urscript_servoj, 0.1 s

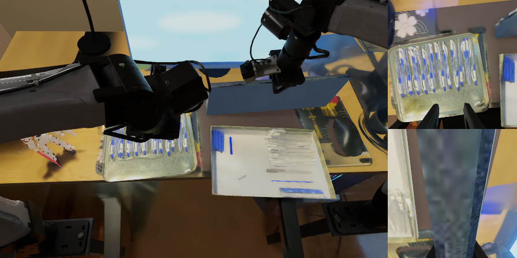R joints 32 113 102 -74 6 -59, 342 -200 120, 11 -4 -99, 99 2 11, 30. L joints -64 92 78 -62 -21 -55, 207 121 147, 43 -4 -90, -11 -99 -1, 33. Camera -70 77 595, 51 -7 -86, -7 -100 4
servoj([0.5602, 1.9758, 1.7776, -1.2898, 0.1018, -1.0323]) # right
rq_move(172) # right
servoj([-1.1184, 1.6093, 1.3670, -1.0754, -0.3670, -0.9647]) # left
rq_move(163) # left

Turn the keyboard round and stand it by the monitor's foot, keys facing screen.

servoj([0.5530, 1.9399, 1.7415, -1.2053, 0.0769, -1.0303]) # right
rq_move(187) # right
rq_move(166) # left
